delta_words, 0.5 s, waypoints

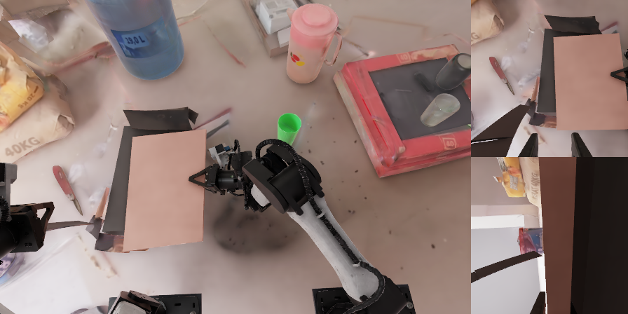R -164 801 283, -98 20 9, 20 98 -2, 13. L -380 490 123, -2 75 66, 100 -1 4, 28. Camera 911, -4 91 41, 100 5 0

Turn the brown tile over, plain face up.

R right 12 down 40 near 13 tipnear 1 cw 2 tipright 1 close 2 L left 1 up 1 away 1 tipaway 0 close 1
